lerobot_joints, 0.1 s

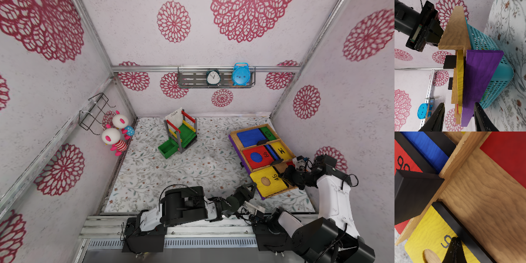R joints -39 62 48 -65 -27 -2, 194 -365 135, 42 24 -87, -46 -77 -44, 0. L joints -82 127 55 72 -27 88, 150 -215 121, 58 -82 0, 0 0 -100, 40. Camera -61 61 800, 64 0 -77, -1 -100 0
{"right_j1.pos": -39.4, "right_j2.pos": 62.0, "right_j3.pos": 47.7, "right_j4.pos": -65.4, "right_j5.pos": -27.3, "right_j6.pos": -1.7, "right_grip.pos": 0, "left_j1.pos": -82.3, "left_j2.pos": 127.3, "left_j3.pos": 55.2, "left_j4.pos": 71.7, "left_j5.pos": -27.2, "left_j6.pos": 88.3, "left_grip.pos": 43}

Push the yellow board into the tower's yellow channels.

{"right_j1.pos": -40.6, "right_j2.pos": 63.4, "right_j3.pos": 52.5, "right_j4.pos": -70.0, "right_j5.pos": -27.7, "right_j6.pos": -3.0, "right_grip.pos": 0, "left_j1.pos": -82.3, "left_j2.pos": 127.3, "left_j3.pos": 55.2, "left_j4.pos": 71.7, "left_j5.pos": -27.2, "left_j6.pos": 88.3, "left_grip.pos": 43}
